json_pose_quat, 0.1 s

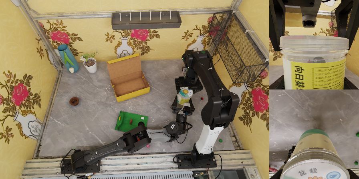R 327 -274 194, -9 1 -100, -5 -100 0, 81. L 314 -271 136, 92 -20 35, -20 -98 -3, 72. Camera -122 11 919, 55 0 -84, -3 -100 -2
{"right": {"position": [0.327, -0.274, 0.194], "rotation": [0.002, -0.999, 0.027, 0.044], "gripper": 0.081}, "left": {"position": [0.314, -0.271, 0.136], "rotation": [0.073, 0.567, -0.071, 0.817], "gripper": 0.072}}

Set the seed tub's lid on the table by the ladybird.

{"right": {"position": [0.328, -0.273, 0.210], "rotation": [0.007, -0.999, 0.031, 0.018], "gripper": 0.074}, "left": {"position": [0.315, -0.270, 0.138], "rotation": [0.073, 0.565, -0.065, 0.819], "gripper": 0.061}}
